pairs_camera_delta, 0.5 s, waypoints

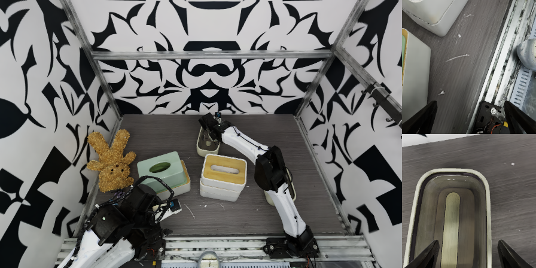R 74 13 1005, 7 6 100, 99 15 -8, 74. L -129 314 698, 48 38 79, 35 74 -57, 90. Camera 886, 1 -63 -78

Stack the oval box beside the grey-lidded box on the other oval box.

R: position x=+10 y=+15 z=+53 rotation rx=-1.7 ry=+1.6 rz=-0.2 grip=+1 | L: position x=+0 y=+0 z=+0 rotation rx=+0.0 ry=+0.0 rz=+0.1 grip=+1
